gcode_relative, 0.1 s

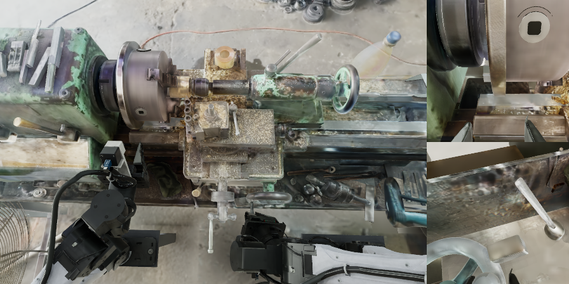R 97 -50 967, 52 22 -83, 4 96 28, 22. L 241 252 1103, 97 0 -23, 0 -100 1, 39. Camera 63 45 1709, 31 2 -95, 2 -100 -1

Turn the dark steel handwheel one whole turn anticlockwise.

T1 G91 G1 X0.0 Y0.0 Z0.0 A0.0 B0.0 C0.0 S21.7
T2 G91 G1 X0.0 Y0.0 Z0.0 A0.0 B0.0 C0.0 S40.1
